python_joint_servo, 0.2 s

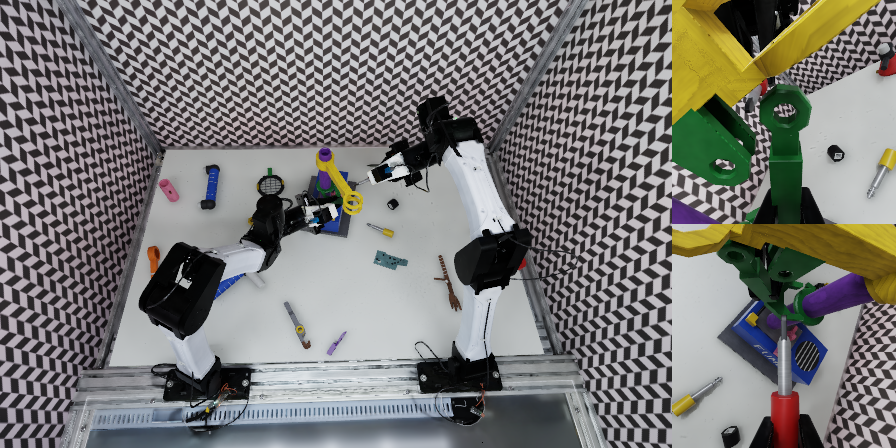R joints 10 121 130 -79 -39 -108, 434 -116 254, 15 66 -73, 77 39 51, 15. L joints -28 105 51 52 35 41, 393 -12 202, 46 -89 -3, -70 -34 -63, 14. Camera -92 19 943, 49 -3 -87, -3 -100 2
right.servo_j([0.178, 2.103, 2.275, -1.378, -0.686, -1.892])
right.gripper.move(0.015)
left.servo_j([-0.480, 1.841, 0.896, 0.912, 0.604, 0.713])
left.gripper.move(0.014)

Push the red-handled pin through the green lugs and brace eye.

right.gripper.move(0.000)
left.servo_j([-0.472, 1.851, 0.904, 0.926, 0.615, 0.711])
left.gripper.move(0.000)
